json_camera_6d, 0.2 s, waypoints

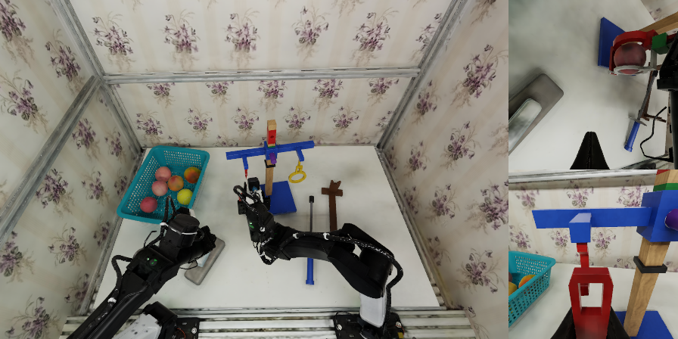R -15 53 872, -17 -74 66, 99 -13 12, 24. L -128 210 797, 40 -1 92, 76 -55 -34, 0. Camera 923, -1 -63 -78
{"right": {"position": [-0.015, 0.053, 0.872], "rotation": [0.002, -0.666, -0.746, 0.985, -0.126, 0.116], "gripper": 0.024}, "left": {"position": [-0.128, 0.210, 0.797], "rotation": [-0.509, -0.835, 0.207, 0.764, -0.549, -0.338], "gripper": 0.000}}

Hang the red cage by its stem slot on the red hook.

{"right": {"position": [-0.021, 0.054, 0.887], "rotation": [-0.024, -0.667, -0.744, 0.981, -0.157, 0.109], "gripper": 0.013}, "left": {"position": [-0.128, 0.210, 0.797], "rotation": [-0.508, -0.836, 0.207, 0.765, -0.549, -0.338], "gripper": 0.000}}
